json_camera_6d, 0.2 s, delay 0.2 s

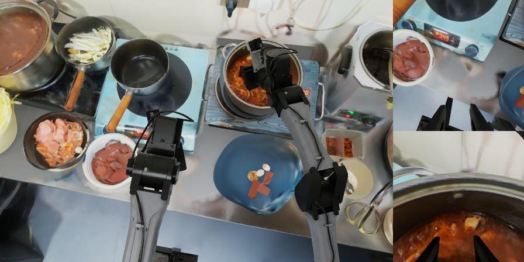R 168 -209 1016, -33 -50 80, 91 -39 14, 44. L -84 63 789, -9 -3 100, 98 -20 8, 31. Camera 1018, 0 -32 -95
{"right": {"position": [0.168, -0.209, 1.016], "rotation": [-0.241, -0.778, -0.581, 0.913, -0.385, 0.136], "gripper": 0.044}, "left": {"position": [-0.084, 0.063, 0.789], "rotation": [-0.194, -0.980, -0.049, 0.977, -0.198, 0.080], "gripper": 0.031}}

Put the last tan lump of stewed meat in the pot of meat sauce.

{"right": {"position": [0.171, -0.206, 0.986], "rotation": [-0.253, -0.790, -0.559, 0.913, -0.386, 0.133], "gripper": 0.044}, "left": {"position": [-0.069, 0.065, 0.796], "rotation": [-0.148, -0.988, -0.046, 0.987, -0.150, 0.064], "gripper": 0.031}}
